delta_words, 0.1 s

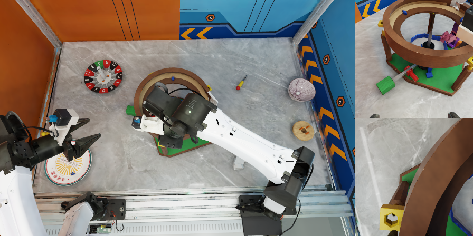R -34 642 184, -27 96 4, 14 0 99, 18. L -243 566 184, 70 45 56, 64 -3 -77, 56. Camera 837, 0 93 36, 100 0 0

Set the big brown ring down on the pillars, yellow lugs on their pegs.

R right 4 up 1 near 1 tipright 1 close 18 L right 0 close 1
